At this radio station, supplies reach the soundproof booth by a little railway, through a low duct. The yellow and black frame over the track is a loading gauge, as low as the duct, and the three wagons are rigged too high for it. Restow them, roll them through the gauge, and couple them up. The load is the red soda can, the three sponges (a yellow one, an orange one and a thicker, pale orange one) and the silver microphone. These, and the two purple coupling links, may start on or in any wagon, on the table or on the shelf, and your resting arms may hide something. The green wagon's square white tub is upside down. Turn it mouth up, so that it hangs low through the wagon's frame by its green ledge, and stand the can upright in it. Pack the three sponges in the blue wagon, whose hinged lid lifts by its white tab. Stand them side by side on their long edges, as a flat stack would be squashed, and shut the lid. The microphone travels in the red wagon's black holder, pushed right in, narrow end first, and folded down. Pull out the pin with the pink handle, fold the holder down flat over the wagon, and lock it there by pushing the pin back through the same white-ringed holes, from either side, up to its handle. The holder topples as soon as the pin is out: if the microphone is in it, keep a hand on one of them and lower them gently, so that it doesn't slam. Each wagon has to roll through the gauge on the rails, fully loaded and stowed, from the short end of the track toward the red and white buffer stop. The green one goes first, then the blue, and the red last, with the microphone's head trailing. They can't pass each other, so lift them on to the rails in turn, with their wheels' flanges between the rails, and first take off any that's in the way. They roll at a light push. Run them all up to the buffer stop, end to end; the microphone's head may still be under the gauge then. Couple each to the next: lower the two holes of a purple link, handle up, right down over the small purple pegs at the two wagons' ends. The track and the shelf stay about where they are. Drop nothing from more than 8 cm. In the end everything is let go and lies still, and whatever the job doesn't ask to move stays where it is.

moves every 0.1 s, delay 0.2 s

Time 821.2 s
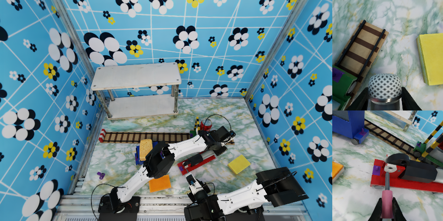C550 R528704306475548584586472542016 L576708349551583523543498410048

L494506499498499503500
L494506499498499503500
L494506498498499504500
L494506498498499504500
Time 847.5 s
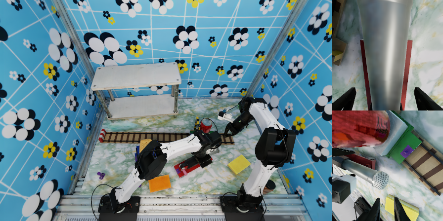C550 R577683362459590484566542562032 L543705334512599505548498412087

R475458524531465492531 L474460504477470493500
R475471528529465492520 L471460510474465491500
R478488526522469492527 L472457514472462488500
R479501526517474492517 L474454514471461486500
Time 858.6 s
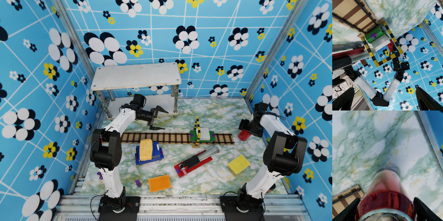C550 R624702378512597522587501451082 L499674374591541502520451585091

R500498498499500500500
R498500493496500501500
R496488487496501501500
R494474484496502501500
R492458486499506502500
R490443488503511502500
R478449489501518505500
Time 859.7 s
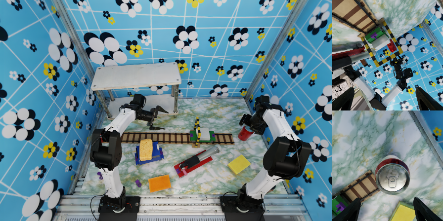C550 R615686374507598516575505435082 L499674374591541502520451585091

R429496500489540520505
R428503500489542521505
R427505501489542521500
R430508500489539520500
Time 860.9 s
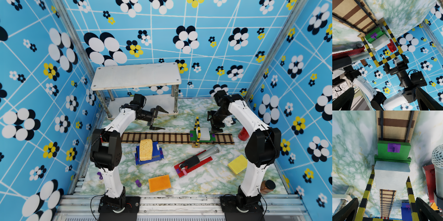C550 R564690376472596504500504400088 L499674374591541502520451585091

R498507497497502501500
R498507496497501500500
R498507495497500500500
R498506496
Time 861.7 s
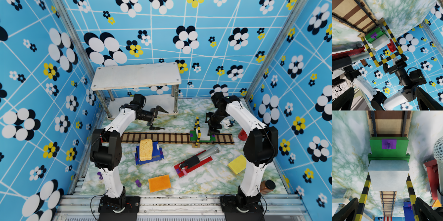C550 R563692376471596502496501400088 L499674374591541502520451585091

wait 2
R496510505502500501500
R491521511505501501500
R488531508503501501500
R488535506502500501500
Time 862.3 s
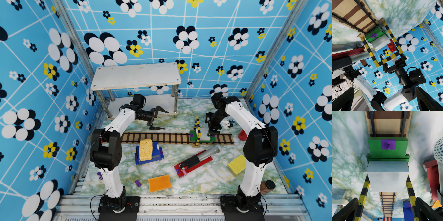C550 R563695375471596502496500400088 L499674374591541502520451585091

R491529505501500501500
R494523503501500500500
R496511505
R497503505
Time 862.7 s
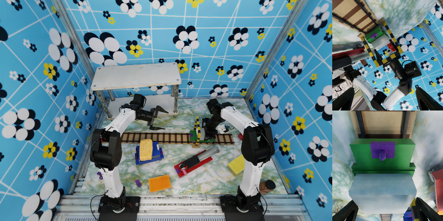C550 R560706374471596499497498400088 L499674374591541502520451585091

R498499506
R500499505
R500499504
R500499504
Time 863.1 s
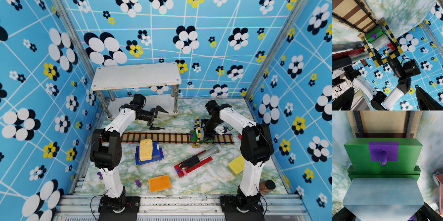C550 R559707375471596500497499400088 L499674374591541502520451585091

R500499503
R500499502
hold
R500499501500501500478
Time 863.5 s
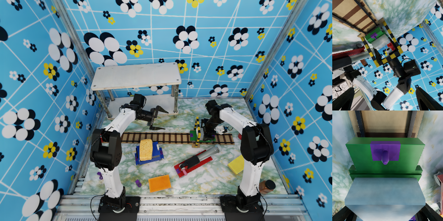C550 R559707375470596501497500400088 L499674374591541502520451585091

R500499501500500500478
R500500501500500500488
R500500501500500500492
R500499501500500500492
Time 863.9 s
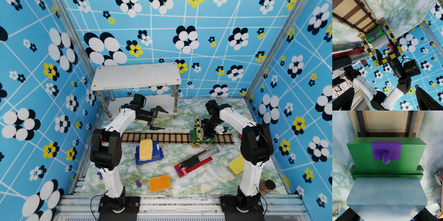C550 R559707375470596501496500400075 L499674374591541502520451585091

R500499500500500500492
R500499501
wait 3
R508499499500499500490
R517499498500498500490
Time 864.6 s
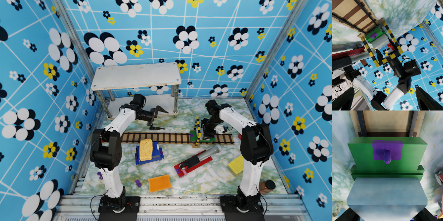C550 R559707375470596501496500400075 L499674374591541502520451585091

R524499498
R529499497
R531499496
R530499496501497500490
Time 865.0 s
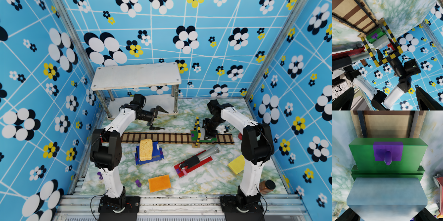C550 R563707376470595500496499400075 L499674374591541502520451585091

R529499495501497500490
R529499495502497500490
R529499496502498500490
R528498496502500500490
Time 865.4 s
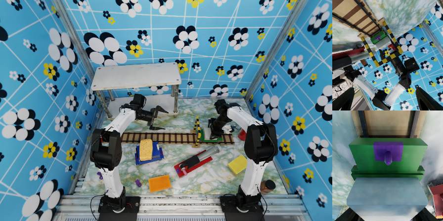C550 R572707376470595500496498400075 L499674374591541502520451585091

R520498497
R512499497
R505493498503499500490
R503488498505499500490
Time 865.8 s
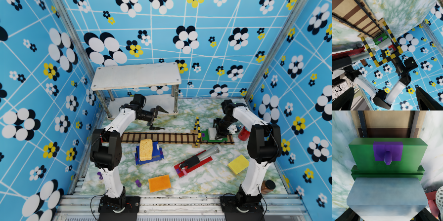C550 R578707376470595500496498400075 L499674374591541502520451585091

R503483499507499500490
R503479500508499500490
R503480501508499500490
R503484500506499500490
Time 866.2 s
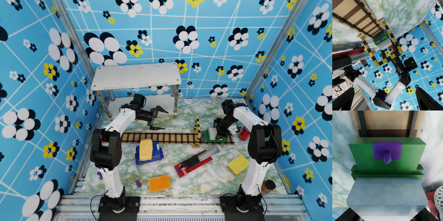C550 R578705376470595501496500400075 L499674374591541502520451585091

R503488500505499500490
R503489500505499500490
R503489501505499500490
R503489500505499500490
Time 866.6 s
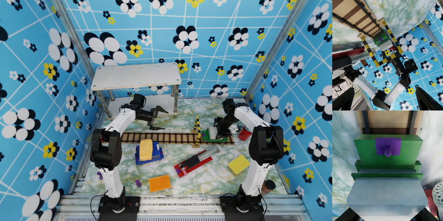C550 R578704376470595502496501400075 L499674374591541502520451585091

R503491501504499500490
R503495500
hold
R501502499
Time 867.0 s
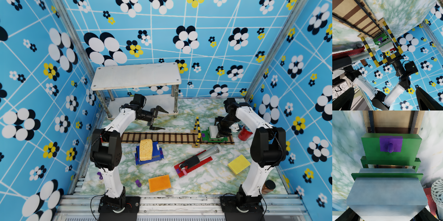C550 R579701376470595506497506400075 L499674374591541502520451585091

R500502499
hold
hold
hold
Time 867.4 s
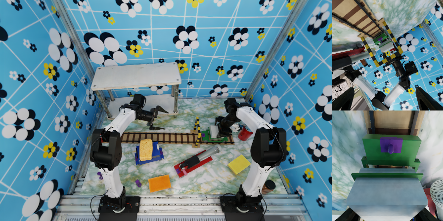C550 R579701376470595506497506400075 L499674374591541502520451585091

R499486493498498499490
R498472485495496499490 L501500500
R490452488499490498490
R482436494505484498490
R471431497511478497490
R464433495512473497490
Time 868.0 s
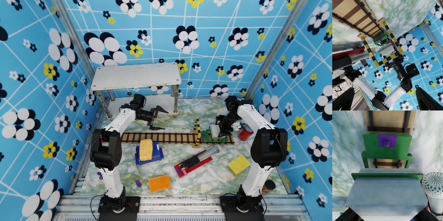C550 R578691375471596505503506400075 L499674374591541502520451585091

R458440496514469496490
R456444500516467495490
R450453504519465495490
R445461509521463495490
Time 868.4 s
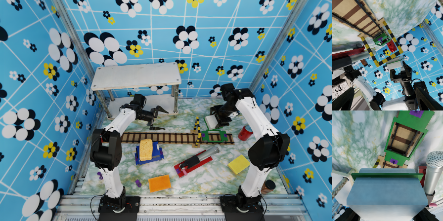C550 R564669377470594514533524409075 L499674374591541502520451585091

R444479513521464494490
R445492517521465494490
R446502520523466494490
R443503526526466496490
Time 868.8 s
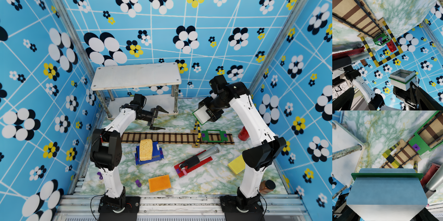C550 R545657377466592522564539434075 L499674374591541502520451585091

R439516524527465497490
R436528521526465497490
R442543514521468497490
R448541511520472498490
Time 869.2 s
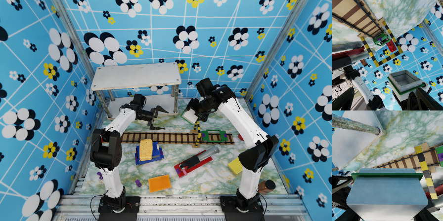C550 R528664378462589525584544468075 L499674374591540502520451585091

R461536509516479500490
R471531507512485500490
R479514510510491502490
R484502512509495503490
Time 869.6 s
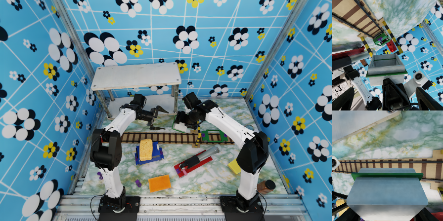C550 R517680375461590522591541493075 L499674374591541502520451585091

R486495513508497503490
R488496511506498503490
R490498508504499502490
R490498507504499502490
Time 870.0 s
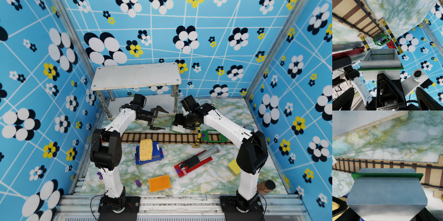C550 R516681376460588524591542498075 L499674374591541502520451585091

R491499506503499502490
R493500505
R496501504
R498501503
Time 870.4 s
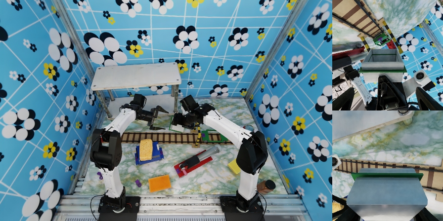C550 R514680377458587526590543500075 L499674374591541502520451585091

hold
R499496501
R499496501
R500497500
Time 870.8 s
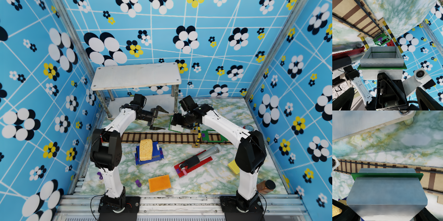C550 R514682378458587526590543500075 L499674374591541502520451585091

R500498500
hold
hold
hold
hold
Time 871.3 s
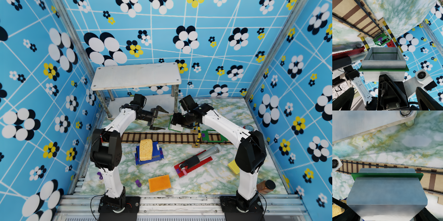C550 R513681378458587527590544500075 L499674374591541502520451585091

hold
L509501501500500499500
L517503503500500498500
L523506502
L524508503
L522510504
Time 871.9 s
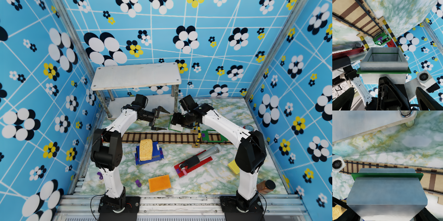C550 R513681378458587527590544500075 L503674373592540501520451585091

L520510505
L517511504500499500500
L515510503499500500500
L509508503
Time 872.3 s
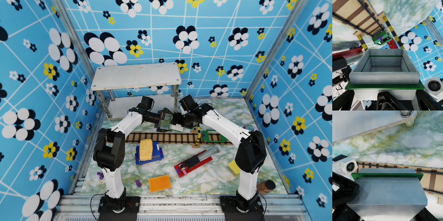C550 R513681378458587527590544500075 L510677372592539500521451585091

L504505504
L501502504
L500502504
L500502504
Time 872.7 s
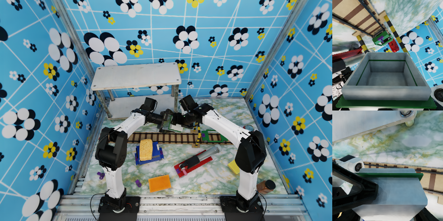C550 R513681378458587526590543500075 L513679372592539499521452585091

L500502503
L500502503
L500501502
hold
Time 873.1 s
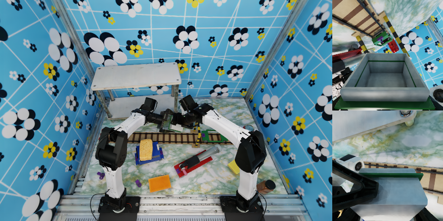C550 R513681378458587526590543500075 L513679373592539500521452585091

hold
L499499501501500500474
L499500501500500500474
L500500501500500500484
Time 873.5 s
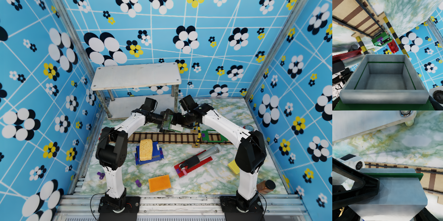C550 R513681378458587526590543500075 L513679373592539500521452585083

L500500500500500500484
L500500500500500500484
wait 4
L499501497499501500514
L499502494499502500513
L491499493498502501511
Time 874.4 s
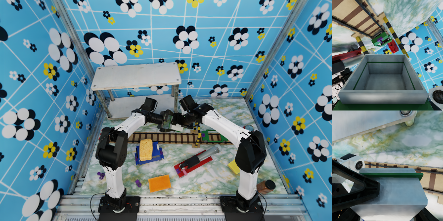C550 R513681378458587526590543500075 L513679373592539500521452585083

L484495493
L478490494
L473484496
L473479499501500498500
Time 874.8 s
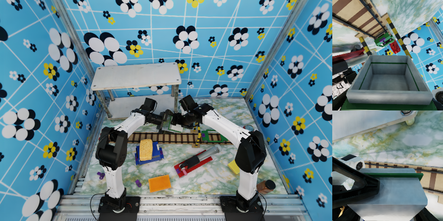C550 R513681377458587525590544501075 L510681372591541498522454586094

L477475500502500497500
L487476497503502496500
L495476495503503496500
L500478494503503496500
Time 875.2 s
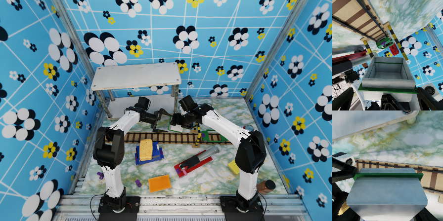C550 R513681377458587526590543501075 L502680374591542501520455587094

L501479494503503496500
L501479495503503496500
L501479496504502496500
L501481497504502496500
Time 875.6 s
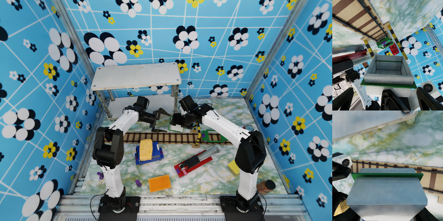C550 R513681377458587526590543501075 L502679374591542499521456587094

L500486497503501497500
L500491498
L499497500
hold
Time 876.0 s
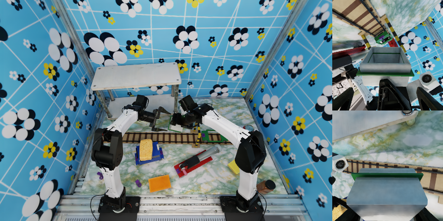C550 R513681377458587526590543501075 L502674372592539499521452585094

hold
hold
hold
hold
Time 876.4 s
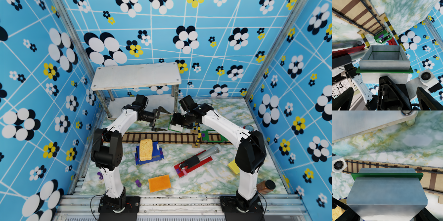C550 R513681378458587526590543501075 L502674373592539499521452585094

L514507504501498500500
L527512508501497500500
L531518504
L532524498498499502500
L519523499497498503500
L508518504498497503500
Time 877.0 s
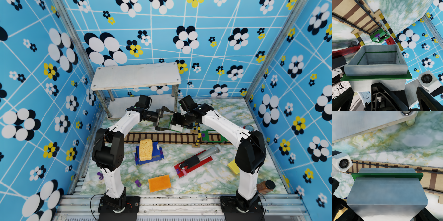C550 R513681378458587526590543501075 L510675372593537499521450584094

L502519505497497503500
L501520504497497504500
L501520503496497504500
L500520503496497504500
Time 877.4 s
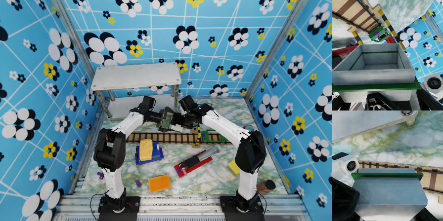C550 R513681378458587526590543501075 L512674372593536499520449583094

L500519502496498503500
L500516501497498503500
L500509500
hold
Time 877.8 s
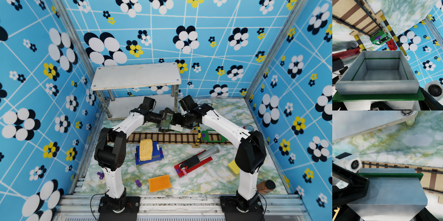C550 R513681378458587526590543501075 L511679373592539501520452586094

L502498500
L502497499
L501498499
L501498499
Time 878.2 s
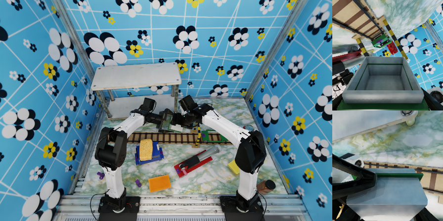C550 R513681378458587526590543501075 L511680374592540501519452586094

L500498499
L500498499
L500498500
L500498500
L500498500
hold
hold
L500498499
L500498499
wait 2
L500498500500501499472
L500498500500501499472
L500498500500501499484
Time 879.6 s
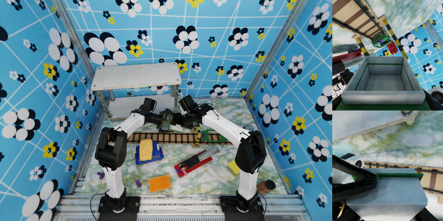C550 R513681378458587526590543501075 L512680373592540501519452586083

L500498500500500499484
L500498500500500499484
hold
hold
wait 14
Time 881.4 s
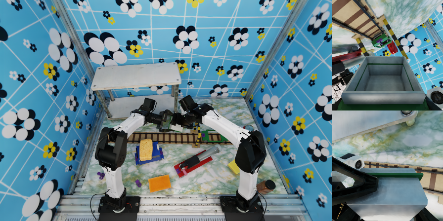C550 R513681378458587526590543501075 L512680374592540501519452586083

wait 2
L500500496499502500514
L499501493498503501512
L491498492498503501510
L482497495499501503500
